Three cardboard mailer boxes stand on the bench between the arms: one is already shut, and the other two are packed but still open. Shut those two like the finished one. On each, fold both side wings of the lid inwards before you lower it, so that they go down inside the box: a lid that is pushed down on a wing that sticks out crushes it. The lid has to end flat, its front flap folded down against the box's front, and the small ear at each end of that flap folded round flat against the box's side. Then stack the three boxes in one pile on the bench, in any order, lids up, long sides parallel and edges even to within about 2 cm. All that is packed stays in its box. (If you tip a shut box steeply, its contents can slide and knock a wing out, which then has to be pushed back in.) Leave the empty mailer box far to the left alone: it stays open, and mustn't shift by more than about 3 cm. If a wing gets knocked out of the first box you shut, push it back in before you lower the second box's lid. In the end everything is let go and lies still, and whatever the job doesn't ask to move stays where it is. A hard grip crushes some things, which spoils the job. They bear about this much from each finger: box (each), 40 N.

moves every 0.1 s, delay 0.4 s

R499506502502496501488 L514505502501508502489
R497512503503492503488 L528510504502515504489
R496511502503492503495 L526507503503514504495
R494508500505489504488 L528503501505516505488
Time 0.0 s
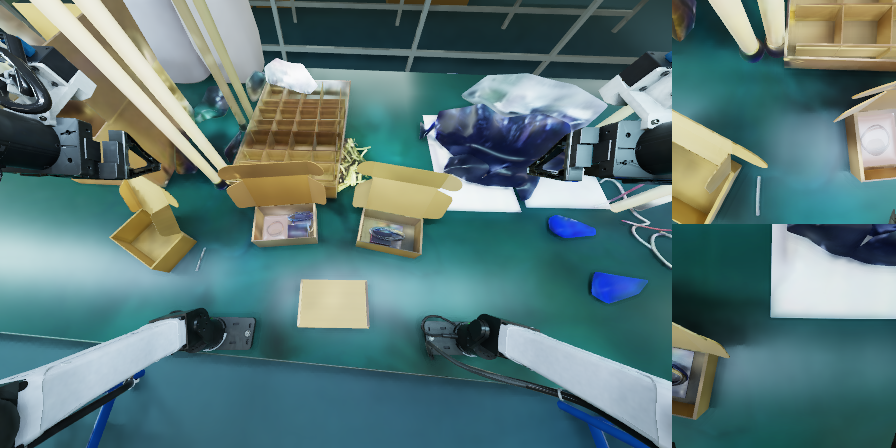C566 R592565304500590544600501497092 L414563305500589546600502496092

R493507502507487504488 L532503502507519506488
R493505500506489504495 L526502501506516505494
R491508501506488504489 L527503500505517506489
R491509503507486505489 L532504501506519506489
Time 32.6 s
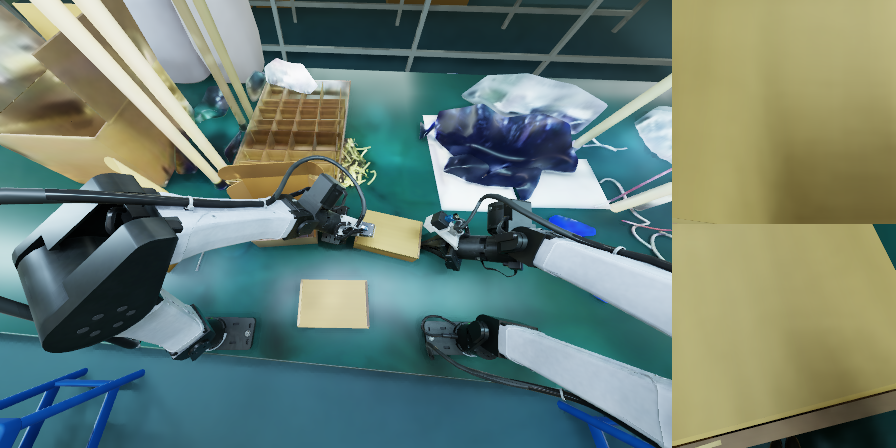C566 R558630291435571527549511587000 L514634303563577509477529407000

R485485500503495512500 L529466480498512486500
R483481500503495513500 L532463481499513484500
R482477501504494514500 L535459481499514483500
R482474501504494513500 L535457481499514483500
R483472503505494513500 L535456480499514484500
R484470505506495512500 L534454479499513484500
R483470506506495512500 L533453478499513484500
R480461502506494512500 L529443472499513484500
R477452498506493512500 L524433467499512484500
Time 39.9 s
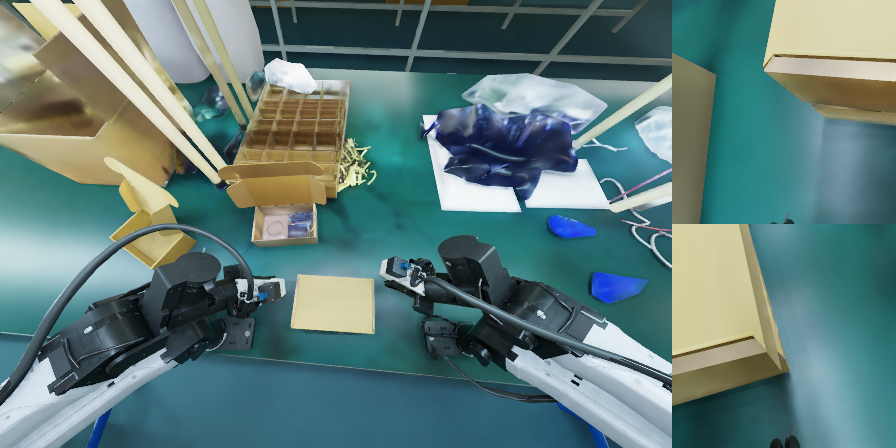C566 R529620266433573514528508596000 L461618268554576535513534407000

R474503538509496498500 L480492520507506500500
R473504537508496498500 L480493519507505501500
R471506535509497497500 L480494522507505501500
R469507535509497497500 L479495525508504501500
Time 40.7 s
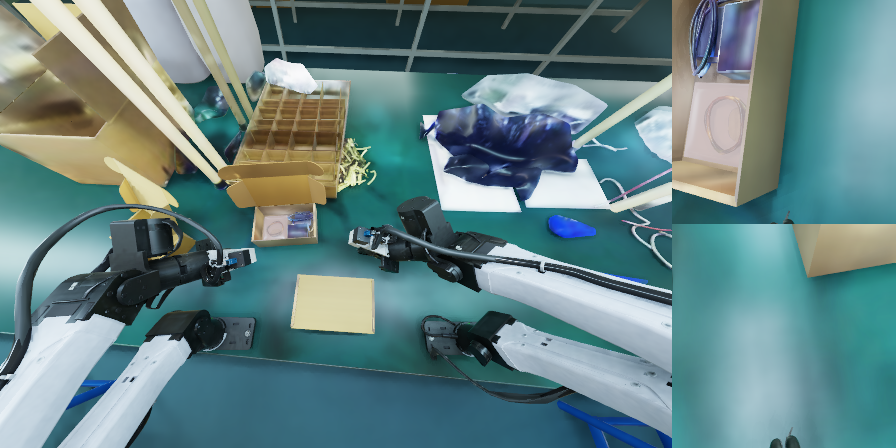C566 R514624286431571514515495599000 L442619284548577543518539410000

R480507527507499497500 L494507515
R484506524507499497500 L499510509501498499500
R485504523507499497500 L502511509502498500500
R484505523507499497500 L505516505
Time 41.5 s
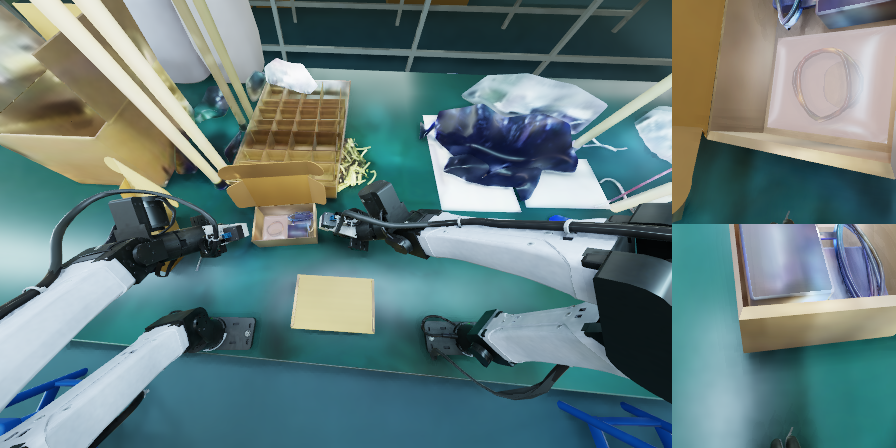C566 R498629300431571517509485599000 L434622302545571554518552417000

R491503517505500498500 L503517495496497499500
R492504516505500497500 L503517494496497500500
R493505515504500497500 L503516494495497500500
R494504513504500498500 L503513492495497500500
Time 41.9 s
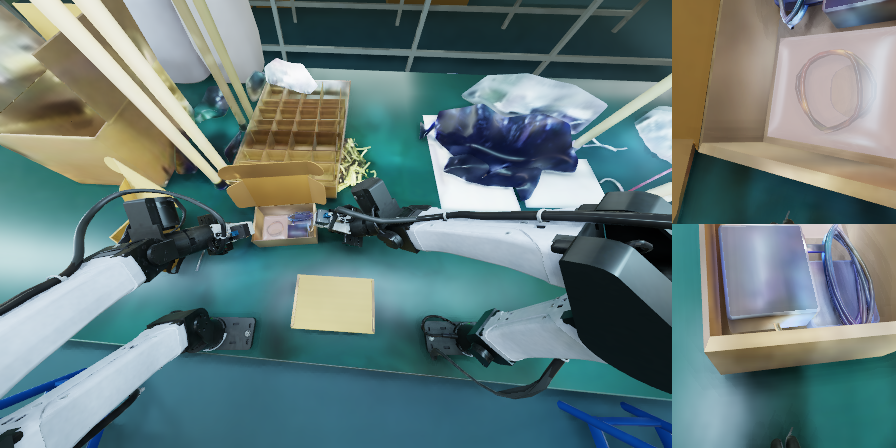C566 R495630303431571518508483598000 L435625305544571555519553417000

R497504511504500498500 L502511491495497500500
R498504509503500498500 L501509491496498500500
R498503509503501498500 L501509491497498500500
R498504509503501498500 L501509491497499499500
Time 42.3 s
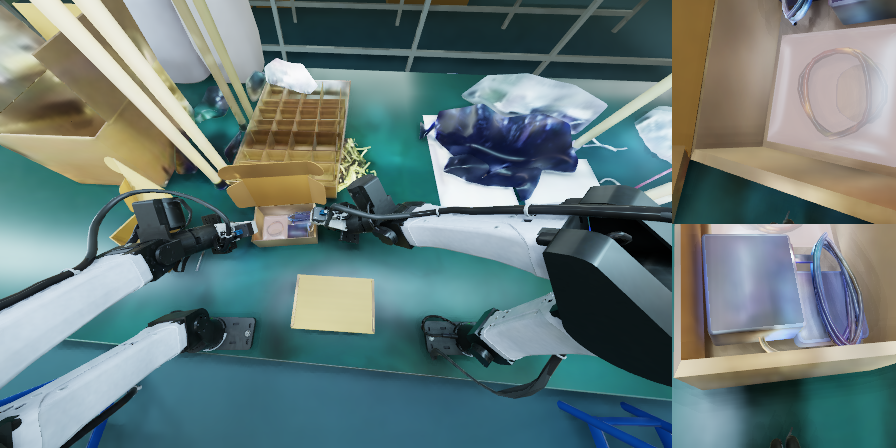C566 R493630306431570518507482598000 L436627306543571556520553417000

R498504509503501498500 L501509491497499499500
R498503508503500498500 L501506494
R499501506 L501503497
R499499504
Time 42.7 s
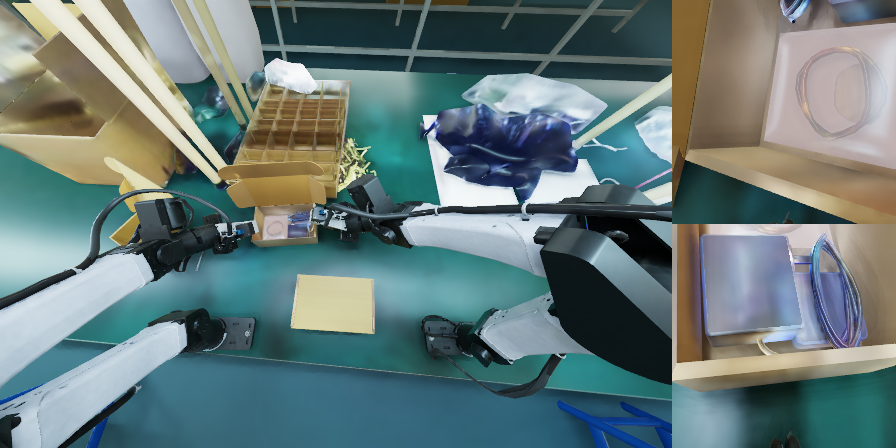C566 R492630306431570518507481598000 L436628306543572555520552417000

hold
hold
hold
hold
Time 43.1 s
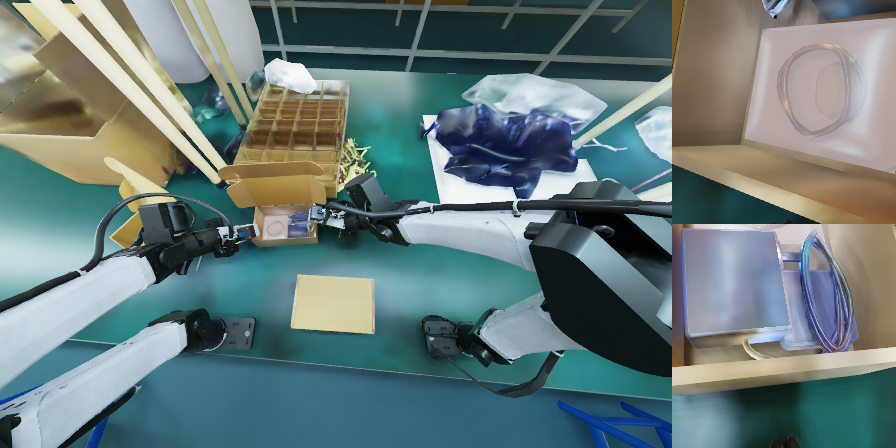C566 R492631308432571520507478597000 L436630304543573554521550416000

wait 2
R489499500 L506499501500501499500
R477498500 L512498503499502498500
R474498499 L515499502498502497500
R479500498 L514500503498501496500
R487501499498503500500 L510499503498501496500
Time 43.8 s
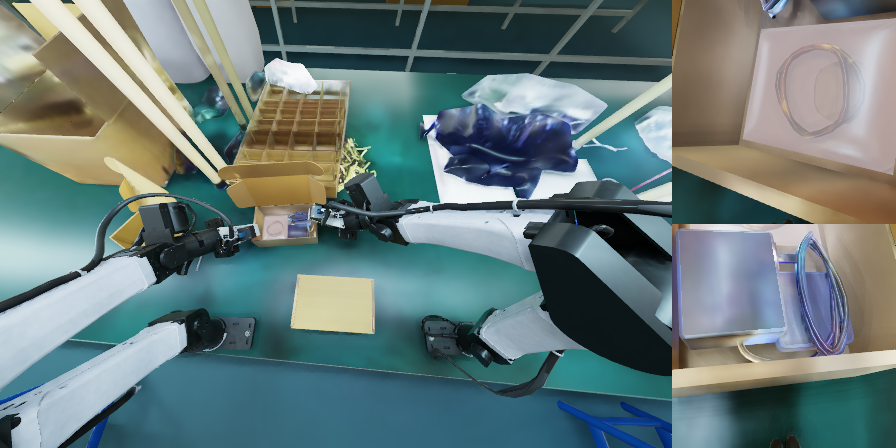C566 R491631308433571521506478597000 L436630304543572554521550416000

R486498496 L511499501498502496500
R487495492498498504500 L514497497498505494500
R487493489498495506500 L517497495498507492500
R484488488498493508500 L519494494499509490500
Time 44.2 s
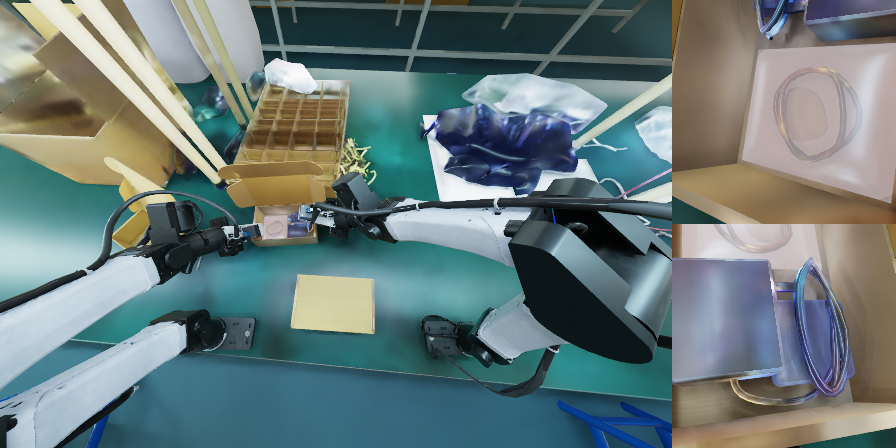C566 R486631309434572522506477597000 L439630305543573553521550416000

R480483486498492510500 L522492493499510488500
R480483486498492510500 L522492493499510488500
R478480485498491511500 L524490493500511487500
R476476485499490512500 L525489492500512486500
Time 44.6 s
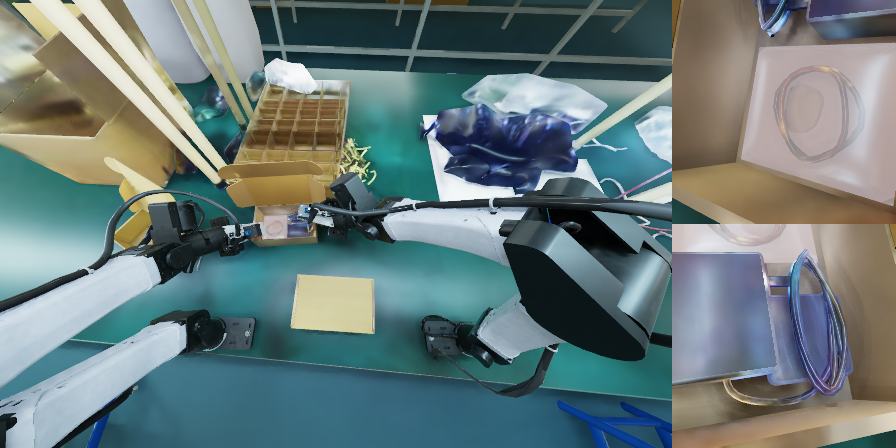C566 R486632310436573523508476597000 L439630305542573553522549416000

R475474484499489513500 L527488492500513485500
R474473484499489513500 L527488492500514485500
R473471483499488514500 L529487492501514485500
R471468483499488515500 L530486492501515484500
R470466482499487516500 L531485492501515484500
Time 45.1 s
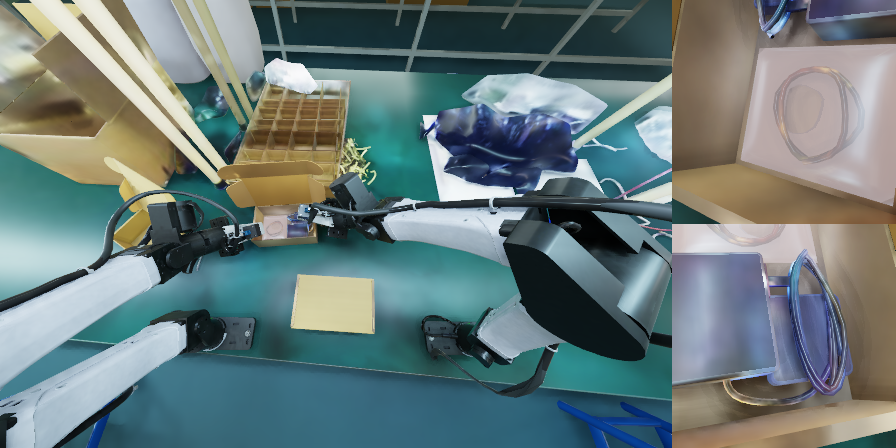C566 R486632310436573523508477597000 L439630305543573553523548415000

R469465482500487516500 L532484492501515484500
R470466481500487515500 L531484492501515484500
R470466481499487515500 L531484492502515484500
R470466481499487515500 L531484492502515485500
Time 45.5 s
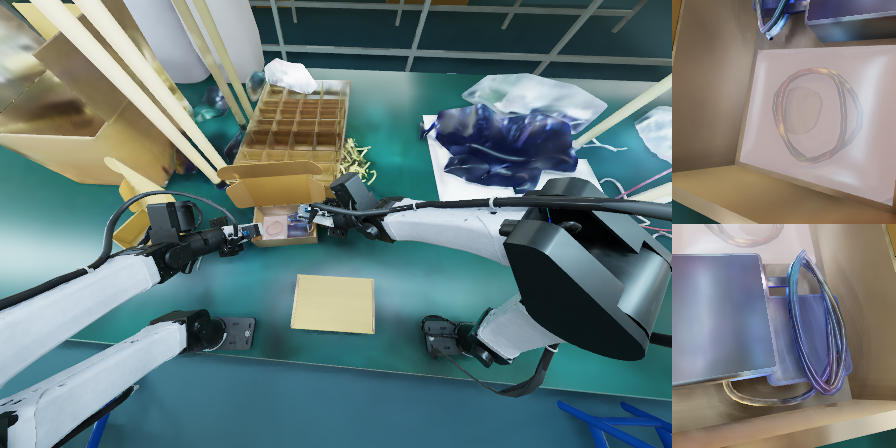C566 R486632310436573523508477597000 L439630304544573553523548415000

R470466481500487515500 L531484492502515485500
R470466480500487515500 L531484492502514485500
R470466480499487515500 L531484493502514485500
R470467480499487515500 L531484492502514485500
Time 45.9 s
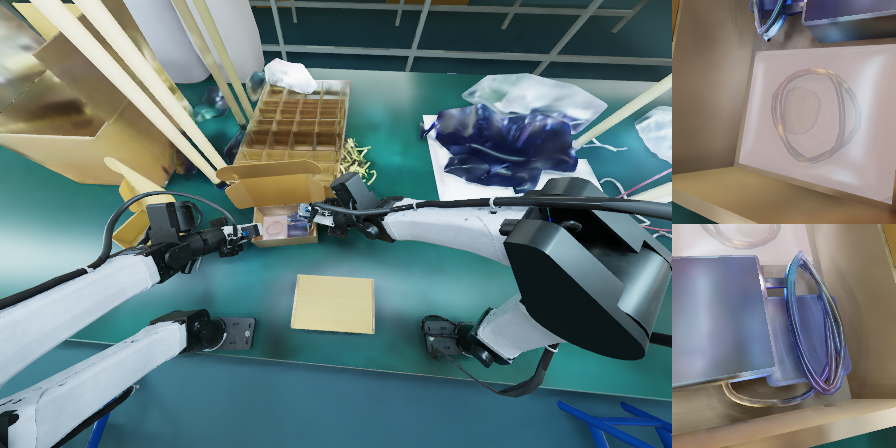C566 R486632310435573523508477597000 L439630304545572552523547415000

R470466480500487515500 L531484492502515485500
R468461481500487516500 L531483494502515485500
R467456482501486517500 L532481495503515484500
R468452482501486516500 L532477495503515484500
R468448481501486516500 L532472495503515484500
R468443481501487517500 L531466495503515485500
R467438482501487517500 L530461498505515485500
R467439483502487518500 L529462503508514485500
R476438483502488518500 L538459505508515486500
R486438482502489517500 L547457504507517486500
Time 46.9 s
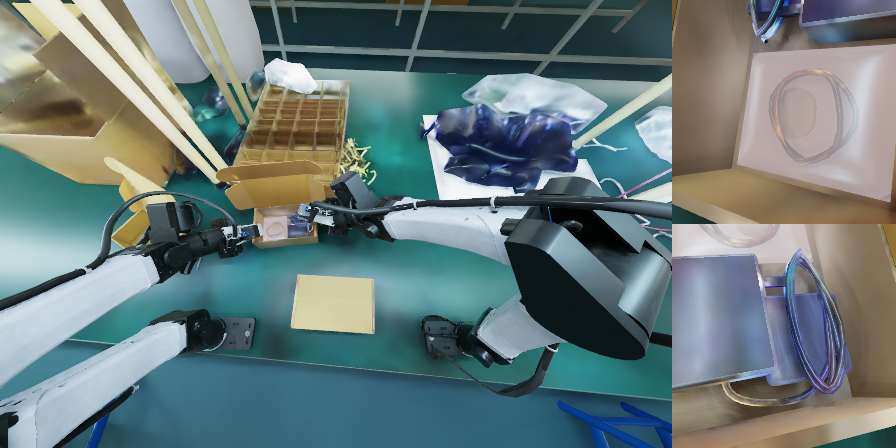C566 R486632310436573522508478597000 L440630303546573550523545414000

R499442481502490517500 L560459504507518486500
R508451477502490517500 L568463504505518485500
R505465470500488515500 L563468503504516485500
R505472468498487514500 L562468504503515486500
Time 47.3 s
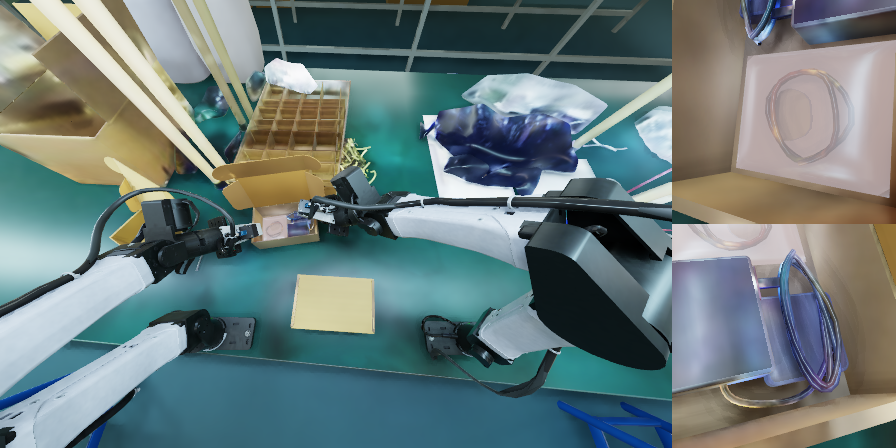C566 R488626312436573524510477597000 L442626303547573549520545413000

R508475468498487514500 L565468506503515486500
R506475469498487514500 L562466507504515486500
R506475469498487514500 L563465508504514486500
R509477469498487514500 L566464508504514487500
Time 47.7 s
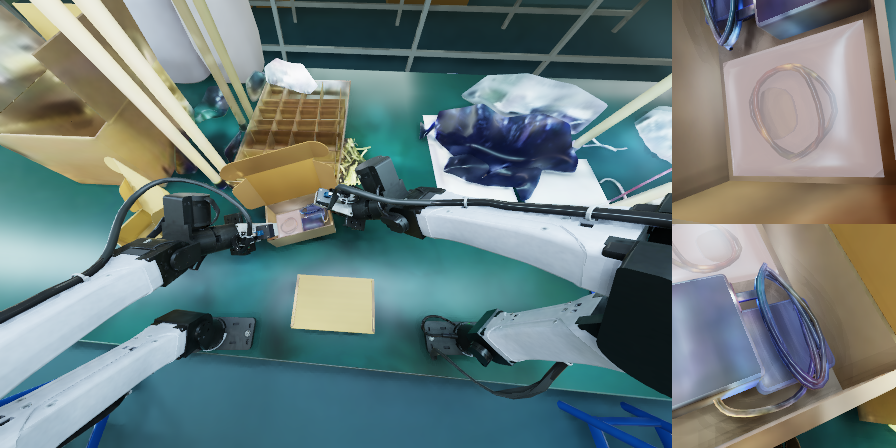C566 R498620314436570530516474595000 L453625302551573546514546412000

R507478469498486513500 L563464508504514487500
R508480468498486513500 L565462509505513487500
R510483468498487513500 L567462510505513487500
R508485467497487513500 L564462510505513487500
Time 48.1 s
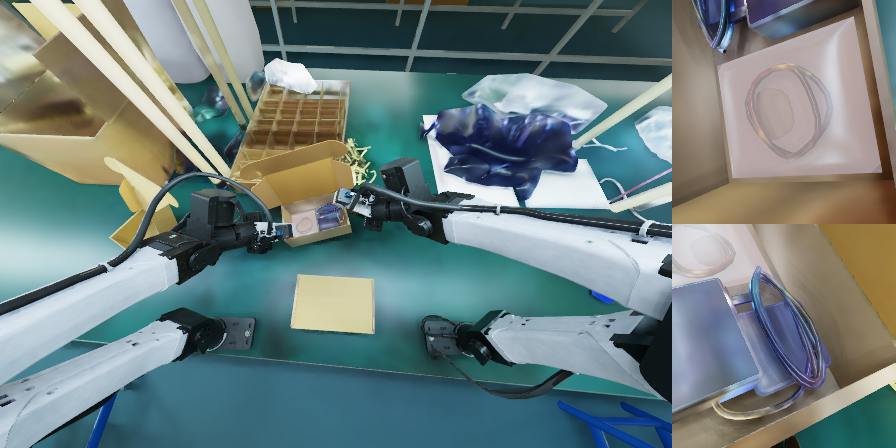C566 R510619313437570534521473594000 L465625303554573542509545411000

R505489468497487513500 L562465510505512486500
R503493469498486513500 L562468510505512486500
R494501470497486513500 L553475509505511487500
R483505471498484513500 L543479508506509487500
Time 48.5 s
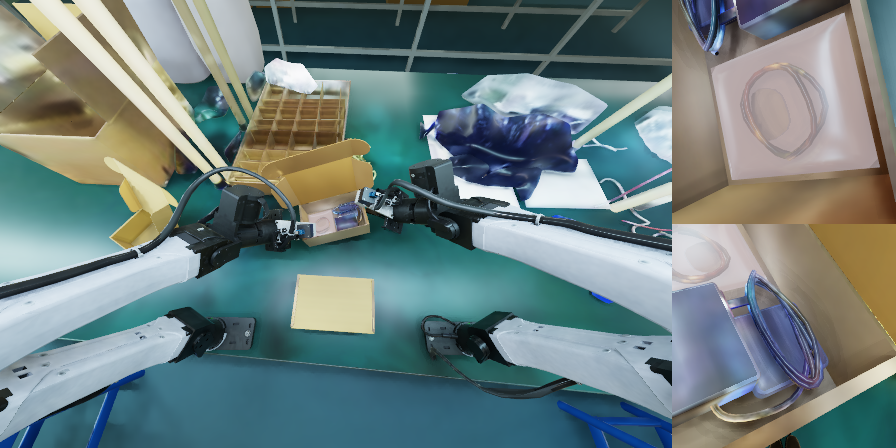C566 R522618313438569537525473593000 L477625303556573538504544410000

R478508473497485512500 L532483509506507488500
R478514472495486510500 L527488506504507490500
R482518469492487508500 L520494502502506493500
R486516471492490506500 L514497501501504495500
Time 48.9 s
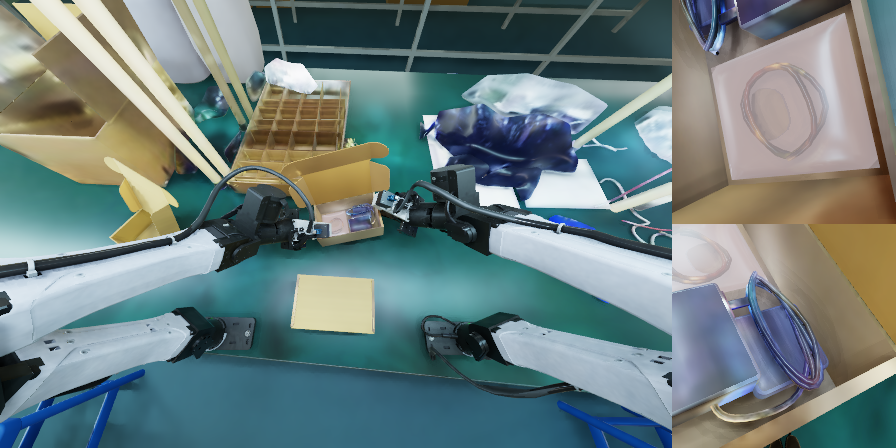C566 R531620312439569540528472592000 L485627305558573537501544410000

R492513475494493504500 L503501502501501498500
R499512480495496502500 L493507502500498502500
R504507483496496502500 L487506502499498502500
R510503486497497502500 L482503503
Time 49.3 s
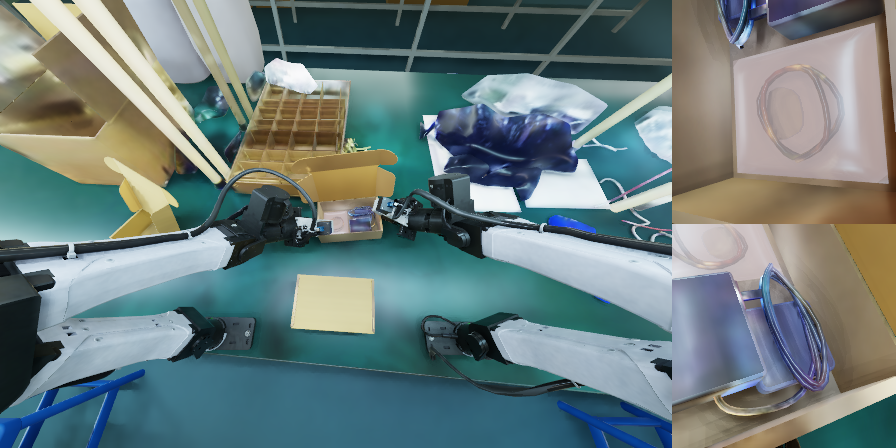C566 R533627311440570539528473592000 L486629308557571541504548412000

R524487484497498505500 L470486503496502498500
R537470485497500508500 L460468502492505494500
R539451490501500510500 L463447506493509488500
R533440496504498512500 L473431513496513484500
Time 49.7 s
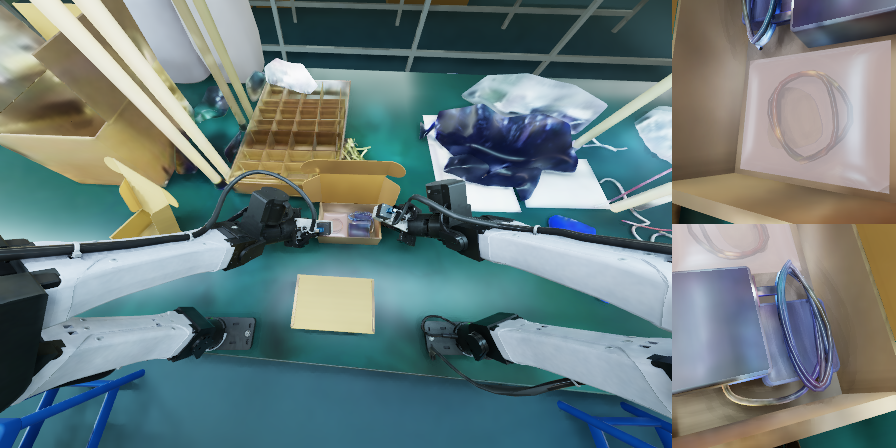C566 R533629307440572534525476594000 L484630308556571542505548412000

R527433505507497513500 L480424518498515482500
R525431508508497512500 L483424521500516481500
R515436519508497512500 L495430533500515481500
R506441530508497511500 L504441543499515482500
